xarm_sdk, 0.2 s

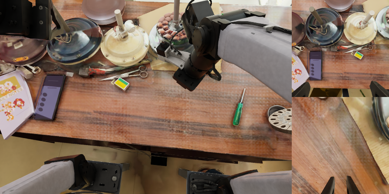R 300 -72 74, 10 12 -99, 84 -54 2, 20. L 273 247 308, 47 1 -88, 2 -100 0, 92. Camera 59 4 546, 35 8 -93, 10 -99 -4
right.set_servo_cartesian([299.9, -72.3, 74.5, 178.9, -8.9, 57.3])
right.set_gripper_position(183)
left.set_servo_cartesian([272.9, 247.3, 308.1, 180.0, -28.0, 1.2])
left.set_gripper_position(850)

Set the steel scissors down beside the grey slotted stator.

right.set_servo_cartesian([317.3, -9.3, 74.9, 180.1, -11.2, 81.6])
right.set_gripper_position(138)
left.set_servo_cartesian([272.9, 247.3, 308.2, 180.0, -28.0, 1.2])
